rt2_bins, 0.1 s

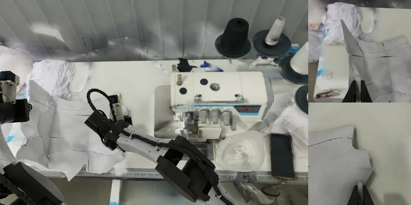R 390 209 37, 68 7 -73, 13 -99 2, 9. L 344 472 225, 60 2 -80, 5 -100 2, 9. Camera -7 -1 866, 50 9 -86, 4 -100 -8

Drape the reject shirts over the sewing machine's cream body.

0 126 124 139 127 128 127 255 127 129 129 128 128 129 255
